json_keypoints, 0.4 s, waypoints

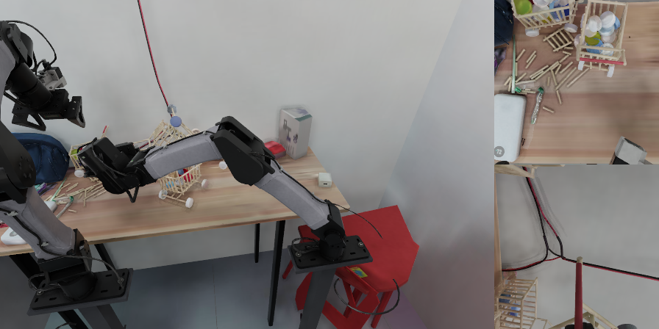R 306 197 191, 99 -3 -13, 14 17 98, 6. L 279 346 301, 46 -2 -89, -3 -100 1, 92. Camera -399 -19 610, 80 -13 -58, -16 -99 0
{"right": {"points": [187.5, 201.5, 207.0, 304.5, 195.2, 178.2, 308.1, 199.5, 203.4]}, "left": {"points": [224.5, 348.8, 407.7, 277.7, 290.2, 301.5, 280.7, 402.1, 300.3]}}

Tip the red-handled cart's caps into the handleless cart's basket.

{"right": {"points": [185.9, 200.5, 190.8, 302.9, 191.2, 163.9, 306.0, 196.2, 183.0]}, "left": {"points": [224.5, 348.8, 407.8, 277.6, 290.1, 301.6, 280.6, 402.1, 300.4]}}
